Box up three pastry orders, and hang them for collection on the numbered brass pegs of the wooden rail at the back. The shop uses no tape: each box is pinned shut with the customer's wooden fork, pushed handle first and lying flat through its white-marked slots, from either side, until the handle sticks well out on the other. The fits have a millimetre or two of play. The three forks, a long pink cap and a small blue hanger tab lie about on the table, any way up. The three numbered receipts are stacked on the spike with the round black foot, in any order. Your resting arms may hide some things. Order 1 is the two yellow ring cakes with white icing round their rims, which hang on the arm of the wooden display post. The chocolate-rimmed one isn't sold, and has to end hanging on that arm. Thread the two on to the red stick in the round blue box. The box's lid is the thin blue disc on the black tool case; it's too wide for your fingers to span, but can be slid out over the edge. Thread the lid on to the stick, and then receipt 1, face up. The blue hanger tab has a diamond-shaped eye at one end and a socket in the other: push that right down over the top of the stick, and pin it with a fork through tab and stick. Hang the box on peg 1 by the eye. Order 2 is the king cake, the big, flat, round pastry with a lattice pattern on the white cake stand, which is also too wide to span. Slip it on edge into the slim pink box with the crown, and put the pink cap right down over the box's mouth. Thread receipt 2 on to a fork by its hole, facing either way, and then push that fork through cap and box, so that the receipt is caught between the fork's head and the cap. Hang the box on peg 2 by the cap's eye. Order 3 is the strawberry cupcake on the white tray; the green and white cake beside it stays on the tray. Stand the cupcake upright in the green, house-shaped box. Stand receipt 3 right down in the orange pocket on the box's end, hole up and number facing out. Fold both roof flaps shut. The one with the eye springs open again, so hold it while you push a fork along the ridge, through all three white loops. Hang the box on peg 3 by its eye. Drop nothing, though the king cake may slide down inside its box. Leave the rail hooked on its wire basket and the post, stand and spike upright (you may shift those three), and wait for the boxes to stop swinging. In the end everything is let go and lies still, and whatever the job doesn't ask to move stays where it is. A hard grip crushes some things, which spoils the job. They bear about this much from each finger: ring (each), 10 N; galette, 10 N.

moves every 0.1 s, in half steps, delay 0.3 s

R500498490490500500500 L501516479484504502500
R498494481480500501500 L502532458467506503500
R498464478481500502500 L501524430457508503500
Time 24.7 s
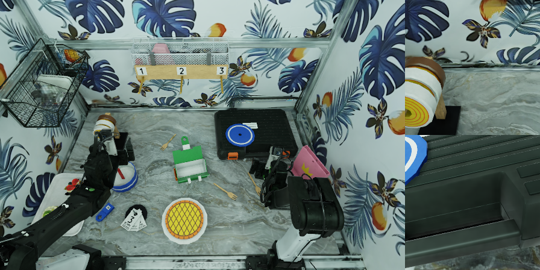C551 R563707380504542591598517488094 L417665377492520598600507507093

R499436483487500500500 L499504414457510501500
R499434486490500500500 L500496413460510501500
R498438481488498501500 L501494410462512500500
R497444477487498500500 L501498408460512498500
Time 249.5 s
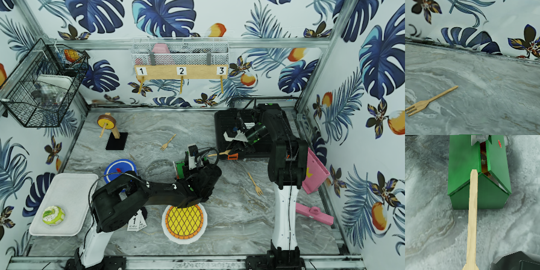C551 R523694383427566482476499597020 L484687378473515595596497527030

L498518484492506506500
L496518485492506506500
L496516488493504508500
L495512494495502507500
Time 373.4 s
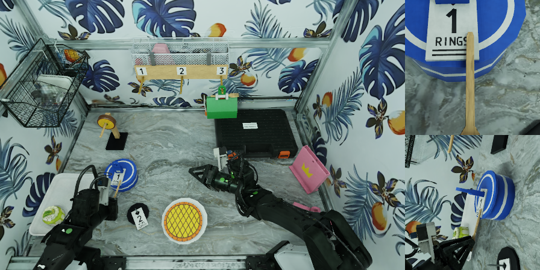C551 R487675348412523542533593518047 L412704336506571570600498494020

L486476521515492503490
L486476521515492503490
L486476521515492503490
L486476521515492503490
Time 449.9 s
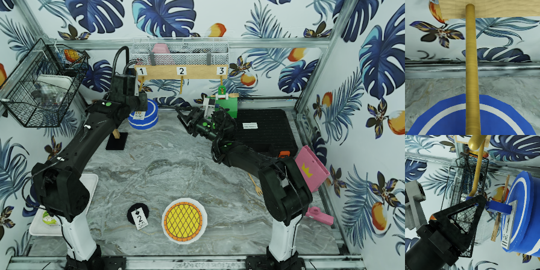C551 R473647395418492557503598518047 L435649417501556583600502498030

L504482512510498497500
L504482512510498497500
L504482512510498497500
L504482512510498497500
L504482512510498497500
L504482512509498498500
L504482512509498498500
L504482512510498497500
L504482512510498497500
L504482512510498497500
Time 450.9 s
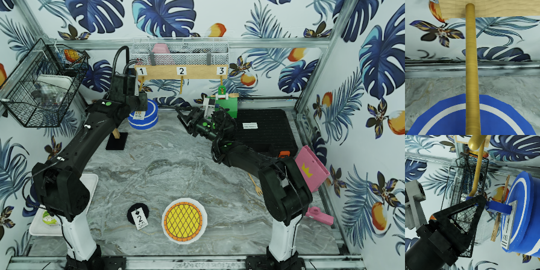C551 R473647395418492557503598518047 L435649417501556583600502498030

L504482512510498497500
L504482512510498497500
L504482512510498497500
L503482510510498497500
L505482509509498498500
L505480509509498498500
L505478509509498498500
L505476509510498497500
L505476509510498497500
L505476509510498497500
L505476509510498497500
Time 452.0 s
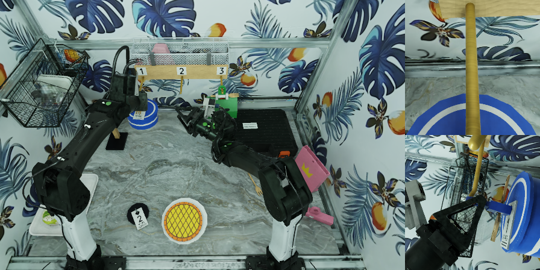C551 R473647395418492557503598518047 L435649417501556583600502498030

L505476509510498497500
L503480508509498498500
L499494493
L499496488
L499496488
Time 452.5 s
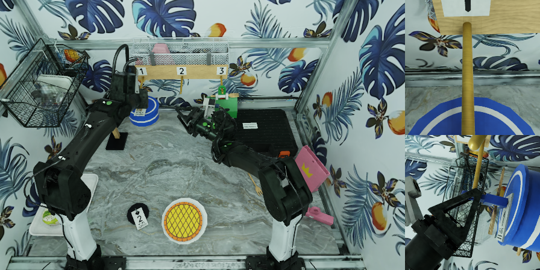C551 R473647395418492557503598518047 L435647420501552586600501499030

L497498490
L497498490
L495498491
L495498491
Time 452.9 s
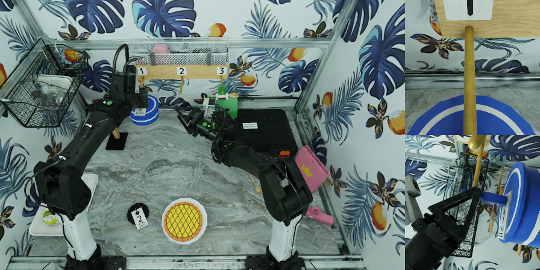C551 R473647395418492557503598518047 L435647420501552586600501499030

L495498491
L495498491
L497496492
L498494491
L499494493
L501492494
L500496497
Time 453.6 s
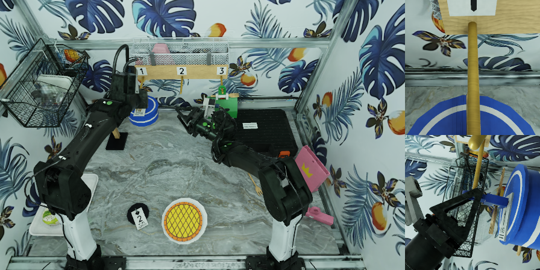C551 R473647395418492557503598518047 L435647419500553585600501500030

L500496500
L501496502
L503496500
L503496500
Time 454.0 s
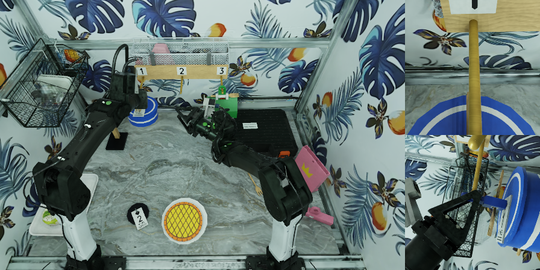C551 R473647395418492557503598518047 L435647418500553585600501499030

L503496500
L500496500
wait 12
L501500504
L501502504502500499500
L502506506
L502510506
L501512507
L502516509
L501518512
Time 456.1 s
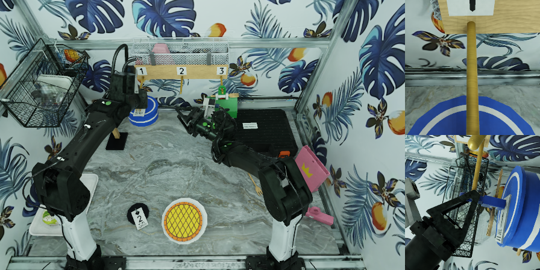C551 R473647395418492557503598518047 L435646418500552585600501499030

L502520516
L502520522
L502522529
L503522533496502501500
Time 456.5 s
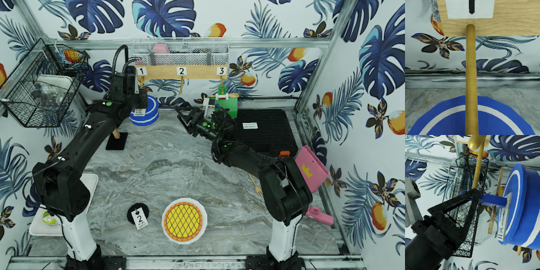C551 R473647395418492557503598518047 L435647419501551586600500499030

L503524539
L501524537
L501522537
L501522537
L500522536
L502522534
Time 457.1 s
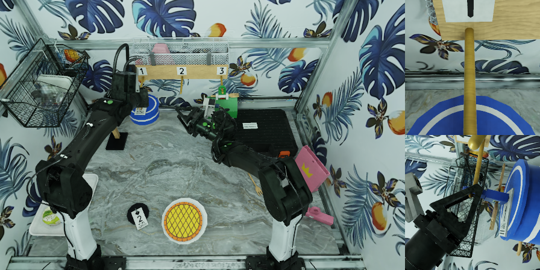C551 R473647395418492557503598518047 L435647421501552586600500499030

L500522533
L501522527
L501524524
L501524520
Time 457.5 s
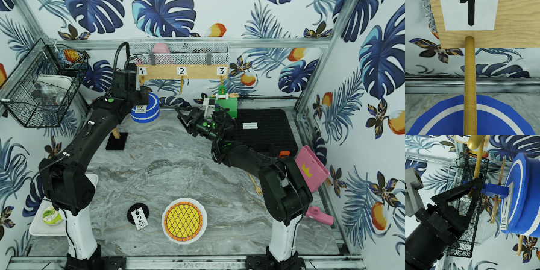C551 R473647395418492557503598518047 L435647424501551586600500499030

L501524520
L501524520
L501524520
L501524517
L502524509
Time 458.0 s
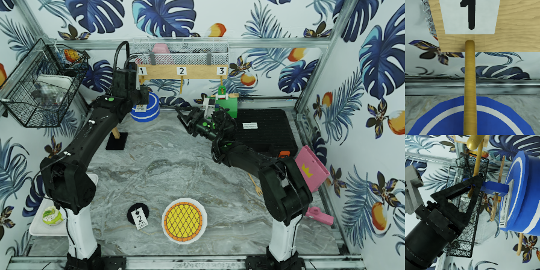C551 R473647395418492557503598518047 L435647425501551586600500499030

L500520503
L500516500
L500514500
L500514500
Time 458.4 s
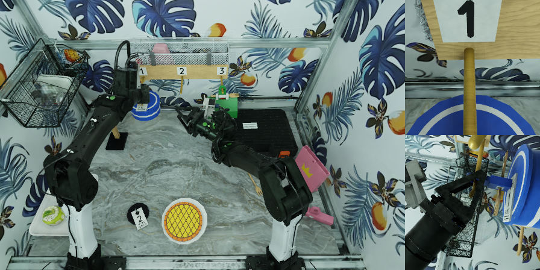C551 R473647395418492557503598518047 L436648427501551586600500498030

L499512498
L500508497
L499504496
L500506497
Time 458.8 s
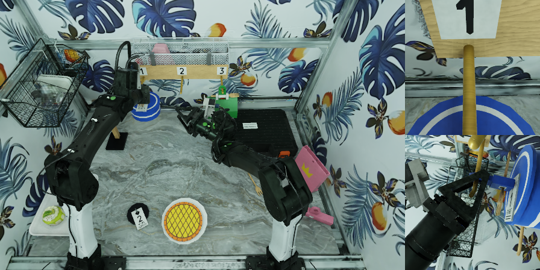C551 R473647395418492557503598518047 L436649427501552585600500498030

L499504496
L499504496
L498504497
L500504497
L499504498
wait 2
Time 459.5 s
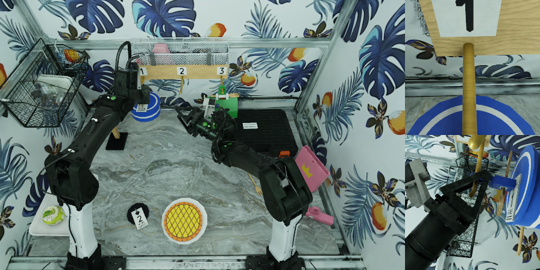C551 R473647395418492557503598518047 L436649427501552585600500498030

hold
L499502498500498500519
L500502497500498500519
L500504497500498500512
L499508496
L498510494
L498510494
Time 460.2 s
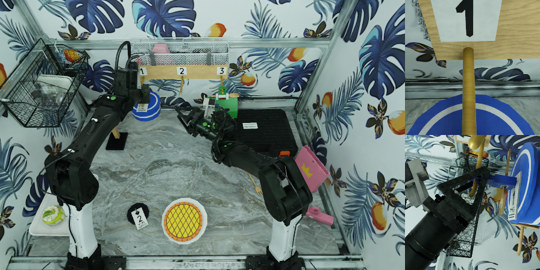C551 R473647395418492557503598518047 L436648428502551586600500498047

L499508493
L501504494
L502500496
L500494497
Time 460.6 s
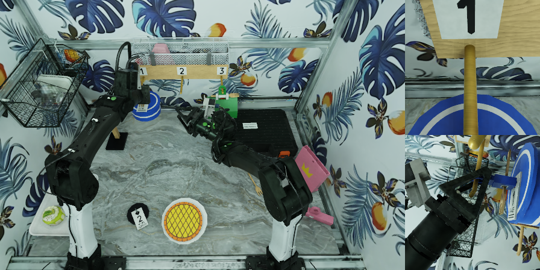C551 R473647395418492557503598518047 L435650427501552586600501499047

L500494497
L500494497
L500494497
L500496497
hold
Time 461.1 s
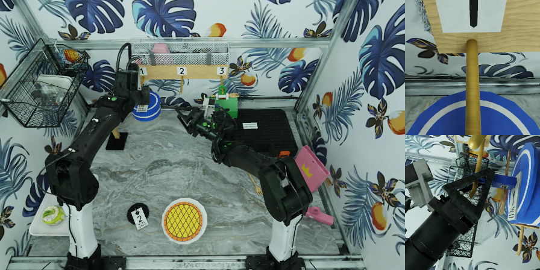C551 R473647395418492557503598518047 L435650427500552585600501499047

hold
hold
hold
hold
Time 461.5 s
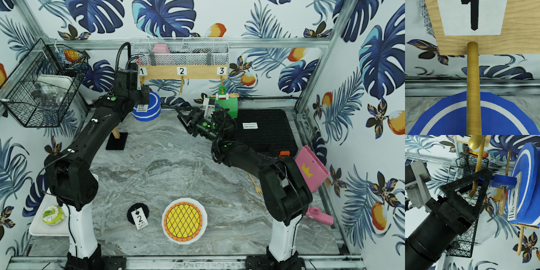C551 R473647395418492557503598518047 L435650427500552585600500499047

hold
R515518480496492485500 L499494493
R531536462493484472500 L499488483504500499500
R561536457493482462500 L498492466
R579518455496480460500 L500496454
R575502459501482466500 L505496461
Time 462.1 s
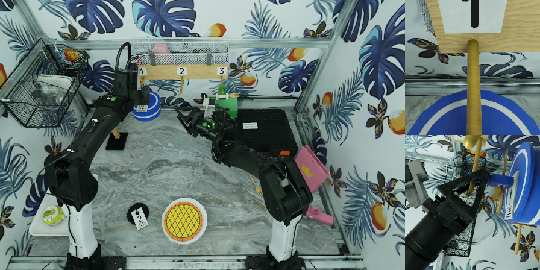C551 R474650394417498556508598516047 L435649426500552585600501499047

R571512457500480467500 L508496471
R569522455496480465500 L508500478503500498500
R575528453493480465500 L507506479
R554512462496484475500 L507506487
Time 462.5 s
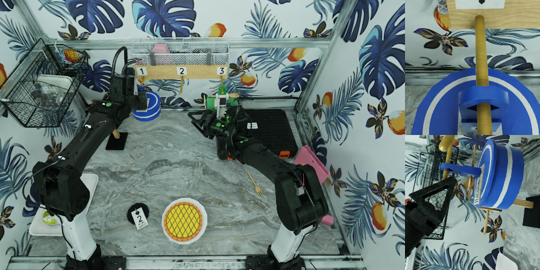C551 R488652391415513551524596515047 L434648418500552585600501500047

R555500459500484477500 L507506487
R559498456500482474500 L507504489
R574498455500482472500 L507506487
R585502459499484470500 L507506489
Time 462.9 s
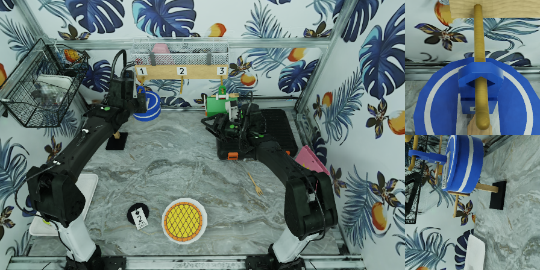C551 R499658388416529546538592512047 L434649414500552585600500500047

R583512457495482468500 L508504494
R578522454492480468500 L508504497
R549520459493482478500 L508506501
R552526459490482477500 L507506502
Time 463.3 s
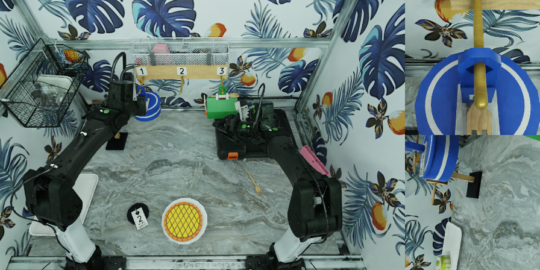C551 R514659385420543542553584514047 L434649412500552585600500500047

R560528460489484476500 L507504505
R571518464490484472500 L505504503
R585514466494486469500 L505506503
R587518465493484465500 L505506503
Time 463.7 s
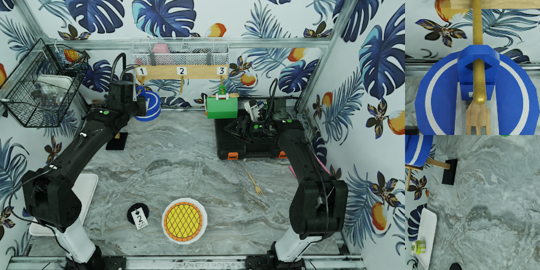C551 R523661382424553537562577516047 L434649411500552585600500500047

R583522463491484466500 L504504502
R584526461488484466500
R583526460488484466500
R583524463488484466500
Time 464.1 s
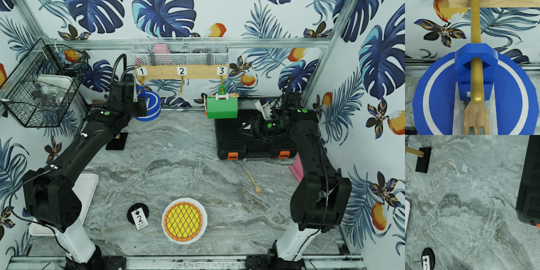C551 R538661382432564535573566520047 L435649412500552586600500500047

R584522461488484466500
R585522463488486466500
R585522463490486467500
R585522466490486467500
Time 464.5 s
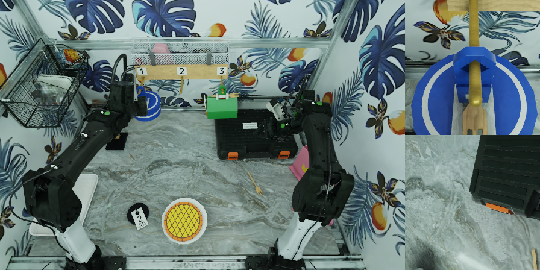C551 R552663380443576531582552523047 L435649412500551586600500500047

R585522466488486466500
R585522469487488467500
R586522467487488467500
R588520469488488469500
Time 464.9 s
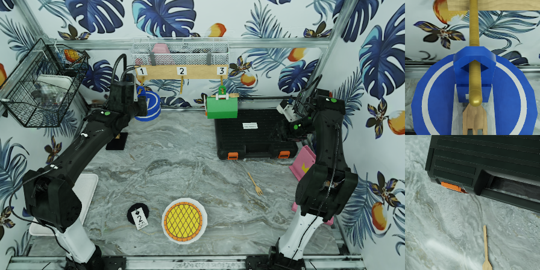C551 R567665378456585528589536527047 L435649412500551586600500500047

R589520471490488467500
R587520472490490467500
R579518474490492472500
R568516477491494476500
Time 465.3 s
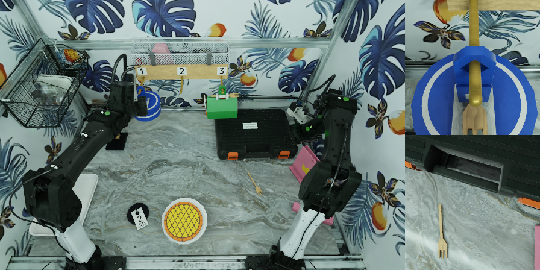C551 R582668376471592525593520531047 L435649412500551586600500500047

R552512482492496483500
R543510487493496485500
R537508489494496489500
R531508488495498491500
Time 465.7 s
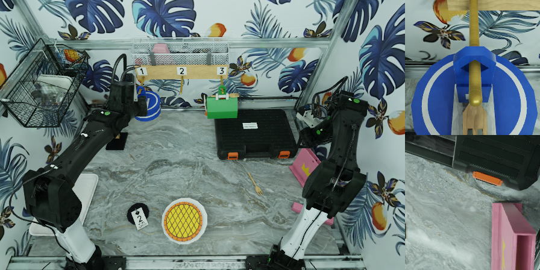C551 R593670373484596523594508533047 L435649412500551586600500500047

R527508489495498494500
R517508489495500497500
R514508489495500497500
R515508490495500497500
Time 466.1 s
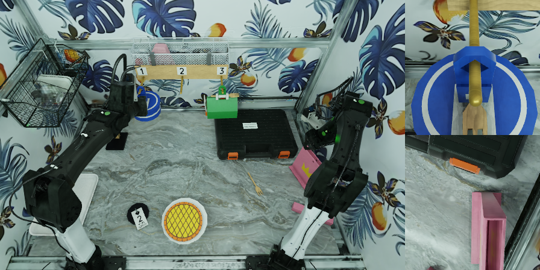C551 R599670372490597522594502535047 L435649412500551586600500500047

R517508489495500497500
R514508489493500498500
R510510490
R507508489494502502500
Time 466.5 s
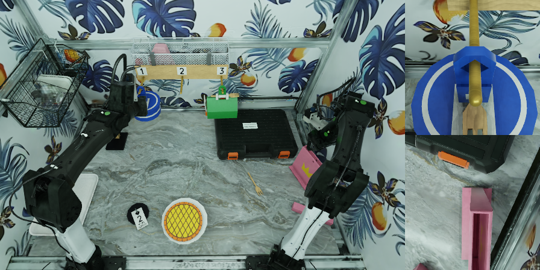C551 R602671372493597522593498536047 L435649412500551586600500500047

R504506489495502504500
R503506490495504504500
R498506491
R497506492
